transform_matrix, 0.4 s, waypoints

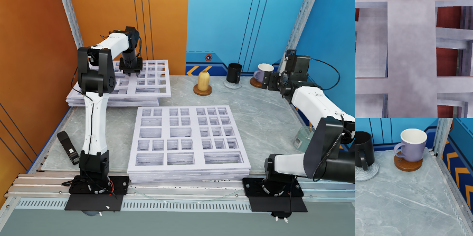R 334 -369 242, 89 -23 -39, -23 -97 4, 93. L 517 254 152, 45 6 -89, 9 -100 -2, 32. Camera -385 33 676, 74 0 -67, 1 -100 1
right matrix: 0.387 -0.234 0.892 0.334 -0.053 -0.971 -0.232 -0.369 0.921 0.042 -0.388 0.242; gripper: 0.093
left matrix: 0.891 0.087 0.446 0.517 0.069 -0.996 0.058 0.254 0.449 -0.021 -0.893 0.152; gripper: 0.032

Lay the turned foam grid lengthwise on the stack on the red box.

right matrix: 0.386 -0.233 0.893 0.334 -0.053 -0.972 -0.230 -0.369 0.921 0.041 -0.387 0.242
left matrix: 0.888 -0.010 0.460 0.566 -0.010 -1.000 -0.003 0.296 0.460 -0.002 -0.888 0.144; gripper: 0.000
